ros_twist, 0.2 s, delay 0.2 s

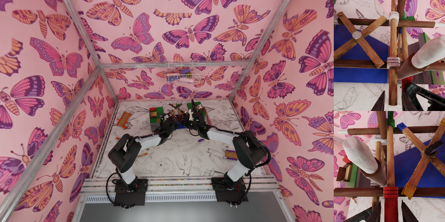R 399 -36 134, 65 58 -49, 7 -69 -72, 28. L 384 8 136, 77 -43 -47, 7 -68 73, 22. Camera -121 73 886, 64 0 -77, -2 -100 -1

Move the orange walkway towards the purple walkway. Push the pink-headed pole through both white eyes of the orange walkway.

right_twist: {linear: {x: -0.033, y: -0.039, z: 0.027}, angular: {x: 0.01, y: 0.00, z: -0.01}}
right_gripper: {position: 0.028}
left_twist: {linear: {x: -0.047, y: 0.025, z: 0.019}, angular: {x: 0.01, y: 0.00, z: 0.00}}
left_gripper: {position: 0.023}
